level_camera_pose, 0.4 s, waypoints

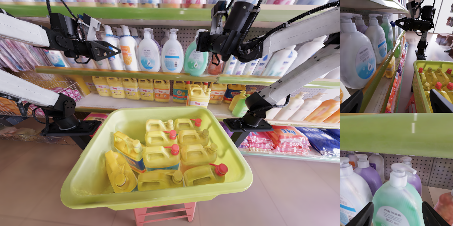R 166 -3 577, -16 -9 98, 99 -5 15, 66. L -251 51 524, 99 8 14, 14 -1 -99, 94. Camera 495, 1 61 79, 100 -2 0
R541499394484491598599495515066 L437513381599508514514499401094

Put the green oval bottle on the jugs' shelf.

R540496395488486598599498512066 L438512380599507510511498401094
